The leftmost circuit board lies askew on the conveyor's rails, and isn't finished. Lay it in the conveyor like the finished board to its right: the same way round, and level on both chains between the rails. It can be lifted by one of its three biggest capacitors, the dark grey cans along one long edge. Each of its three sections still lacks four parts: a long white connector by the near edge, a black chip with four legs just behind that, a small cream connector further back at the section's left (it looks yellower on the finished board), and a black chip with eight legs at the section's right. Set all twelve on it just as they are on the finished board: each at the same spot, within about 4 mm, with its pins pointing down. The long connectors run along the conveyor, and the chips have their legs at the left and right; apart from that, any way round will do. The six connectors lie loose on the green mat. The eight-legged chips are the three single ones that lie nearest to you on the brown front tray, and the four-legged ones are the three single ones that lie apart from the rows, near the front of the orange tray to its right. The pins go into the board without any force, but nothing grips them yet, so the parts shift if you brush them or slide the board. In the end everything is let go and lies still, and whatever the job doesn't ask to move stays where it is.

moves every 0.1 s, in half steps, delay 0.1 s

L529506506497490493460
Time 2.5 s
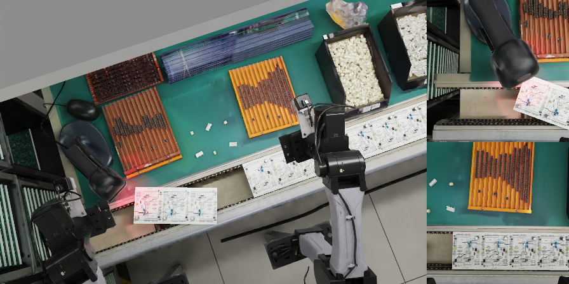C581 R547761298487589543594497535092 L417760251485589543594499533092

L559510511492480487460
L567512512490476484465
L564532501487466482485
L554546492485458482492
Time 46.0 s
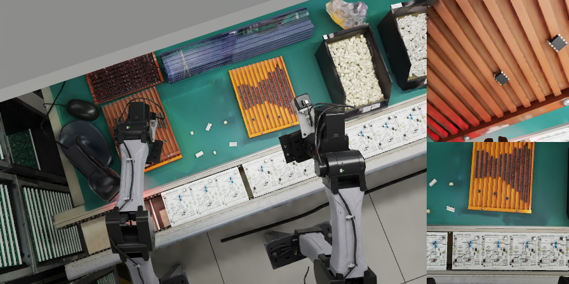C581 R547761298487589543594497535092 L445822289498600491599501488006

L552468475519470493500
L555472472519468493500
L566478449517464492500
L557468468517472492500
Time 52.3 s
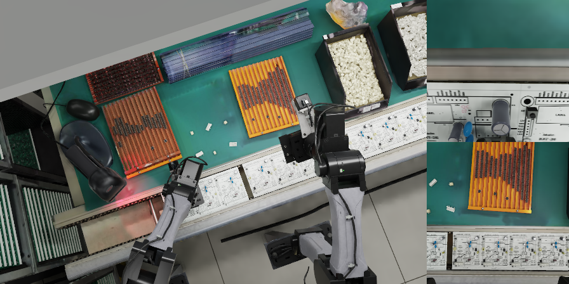C581 R547761298487589543594497535092 L472838260500600500594500534016

L483394536500498500500
L465402558502494498500
L455432546500492500500
L441458542494490501511
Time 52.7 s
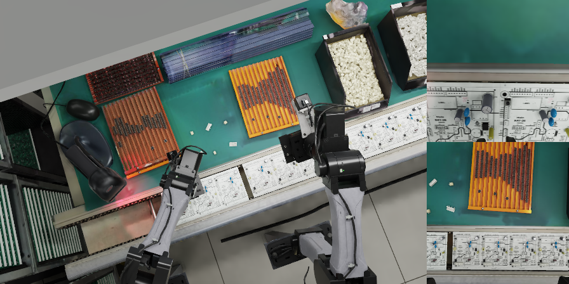C581 R547761298487589543594497535092 L472827268501600503593498537016

L441474542490492502511
L444478550492494503506
L441474556494494501500
L441470558496494501500
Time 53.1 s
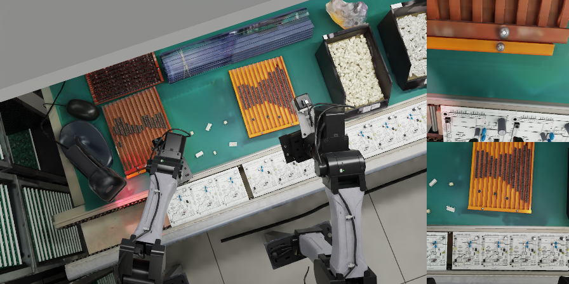C581 R547761298487589543594497535092 L464823278501600502590498544026

L443472556496492501500
L441476556494492501500
L442480552494492501500
L447482545494494501500
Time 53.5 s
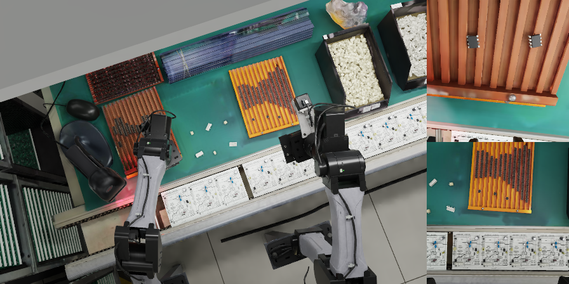C581 R547761298487589543594497535092 L456821290501600503587498550026

L453490531492494501500
L460494522492496501500
L465498517494498501500
L468498511494500501500
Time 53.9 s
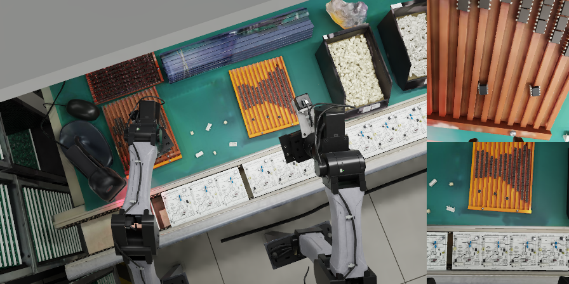C581 R547761298487589543594497535092 L451821297501600502584498554026

L473500508
L475502506
L477504505
L477504505
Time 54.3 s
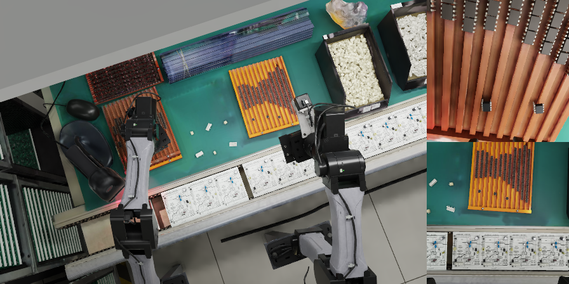C581 R547761298487589543594497535092 L448823299501600501584499555026

L476504509
L476502509
L479498507
L481494505
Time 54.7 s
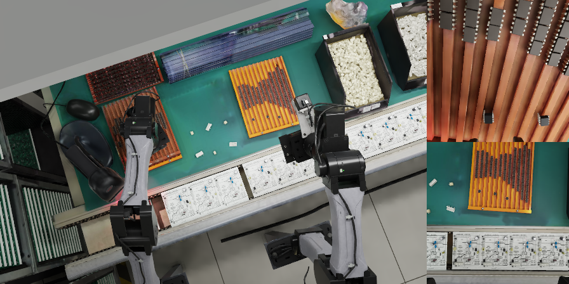C581 R547761298487589543594497535092 L447825300501600500584499555026

L483492504
L483492504
L483492504
L483492504
L486492502
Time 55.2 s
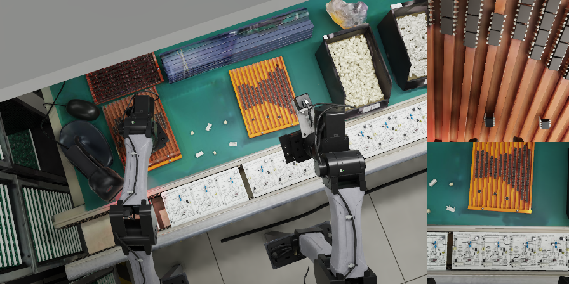C581 R547761298487589543594497535092 L447825301501600500584499554026

L492496497
L497498493
L501500494
hold
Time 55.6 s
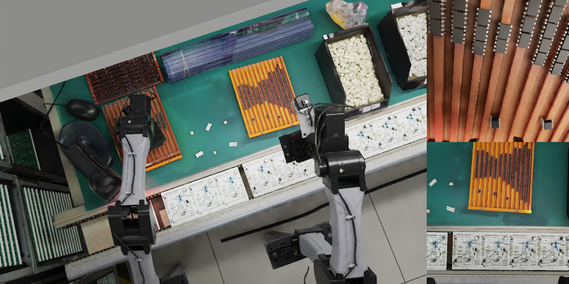C581 R547761298487589543594497535092 L445824301501600500584499554026

hold
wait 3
L499510504
L497518504
L497522506
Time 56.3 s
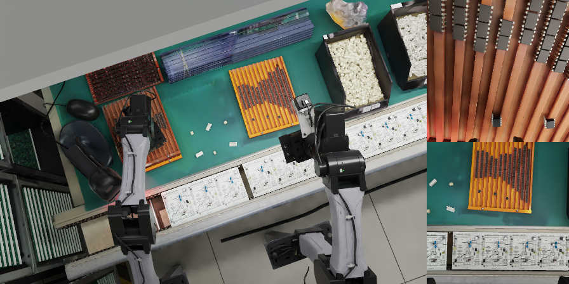C581 R547761298487589543594497535092 L445824301501600499584500554026

L497520506
L497522506
L497524508
L497528506
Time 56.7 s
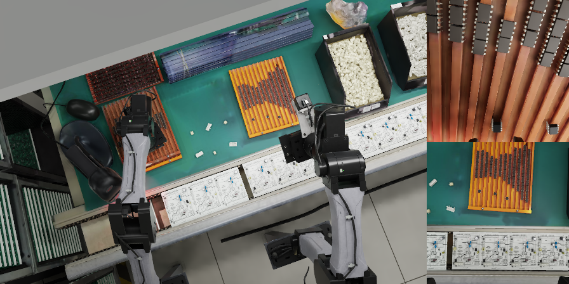C581 R547761298487589543594497535092 L445826301501600499584500554026

L498534502
L498532500
L498526502
L498520502
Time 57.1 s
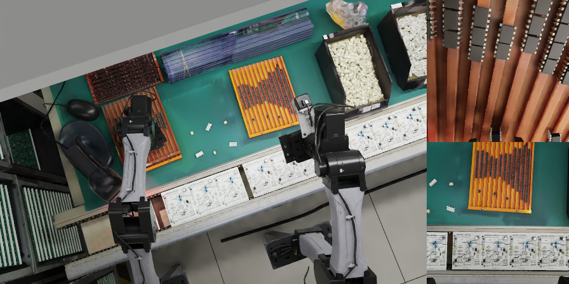C581 R547761298487589543594497535092 L445828301501600499584500554026

L498516502
L498516500
L498516500
L498512500
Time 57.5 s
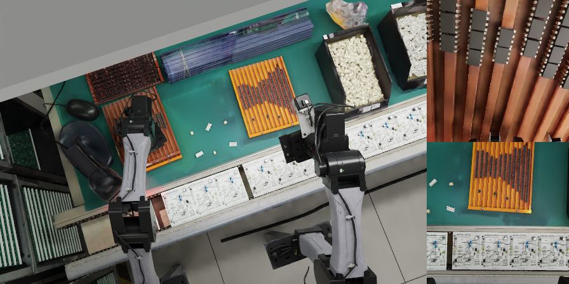C581 R547761298487589543594497535092 L445829301501600499584500554026

L498506502
L497502504
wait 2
L498502500500498502495
L498502500500498502495
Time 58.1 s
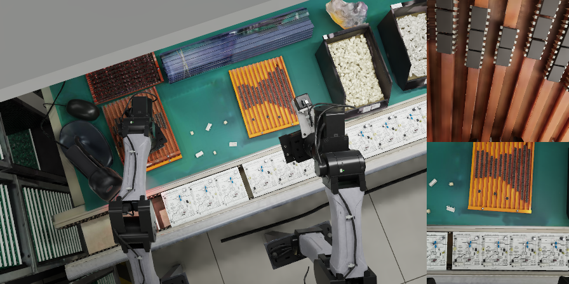C581 R547761298487589543594497535092 L445830301501600499584500554026

L498502500500498502492
L496502497500498502492
L496502497500498502492
L497502495498498502493
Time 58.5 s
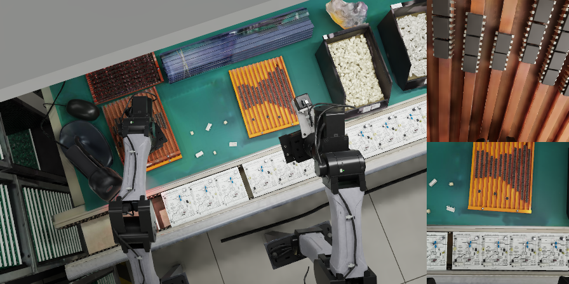C581 R547761298487589543594497535092 L445830302501600501584499554015

L499502496498498502494
L499502494498498502495
L499502492496498499495
L499502492496498499495
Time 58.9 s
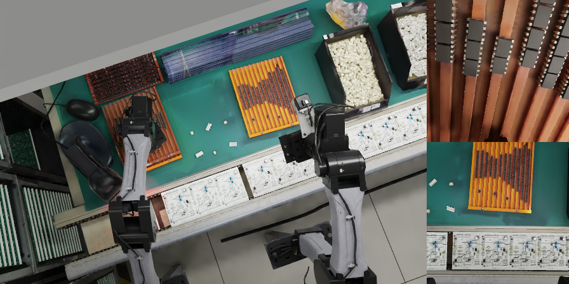C581 R547761298487589543594497535092 L445830302500600501584499554006

L501502492496498499495
L501502492
L501452494496500499506
L500402498
L525396483498504500500
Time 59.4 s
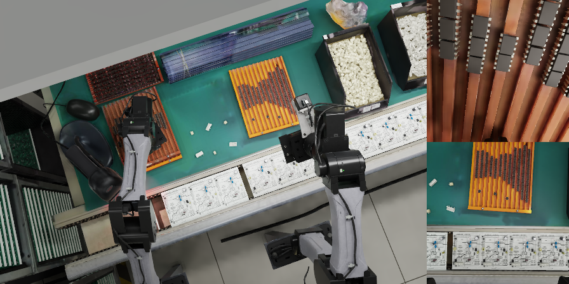C581 R547761298487589543594497535092 L445829301500600499584501554005

L550408475504506499500
L571436446499508496500
L589446442503512496500
L596450454511514496500
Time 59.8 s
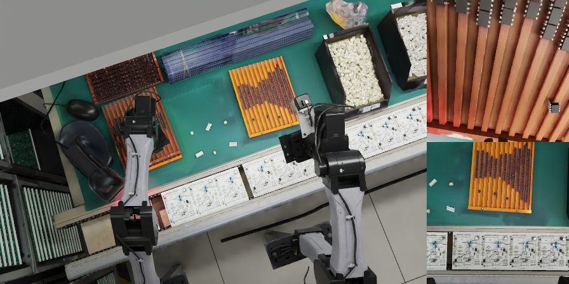C581 R547761298487589543594497535092 L449823296498600494585505553006

L593458459515512494500
L569460486519508493500
L567466496521508493500
L574470495522508491500
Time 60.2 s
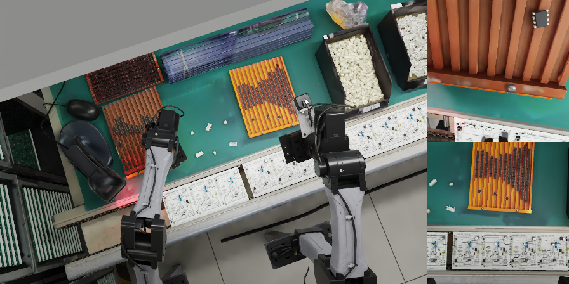C581 R547761298487589543594497535092 L460823285497599490588507547006

L586474480520510491500
L576466491522510491500
L576466495522508489500
L578470493522508489500
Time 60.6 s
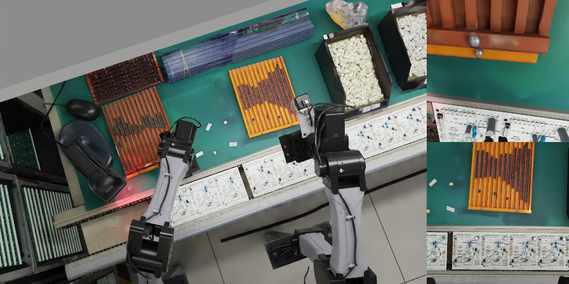C581 R547761298487589543594497535092 L469825279496599490590508542006

L588476481520510489500
L578472489520508489500
L578472491520508489500
L578474491520506487500
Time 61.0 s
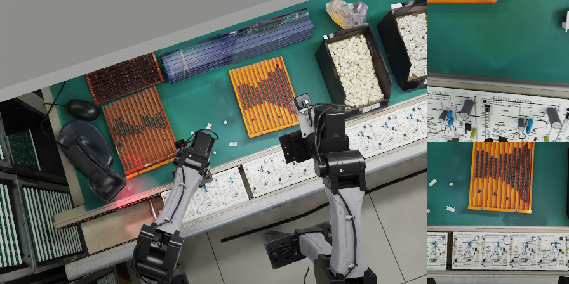C581 R547761298487589543594497535092 L478828273495599491592508537006

L574474491518506487500
L572482492516506486500
L564488501516504486500
L556492502516502486500
